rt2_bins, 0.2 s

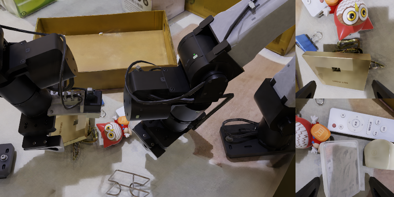R 23 -87 37, 29 20 -93, 61 -79 2, 83. L 51 112 44, 14 -23 -96, -99 5 -16, 92. Camera -328 -29 566, 64 -6 -77, -9 -100 -1

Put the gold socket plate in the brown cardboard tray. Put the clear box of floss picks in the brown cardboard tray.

0 128 128 124 127 128 128 25 130 129 126 129 127 128 0
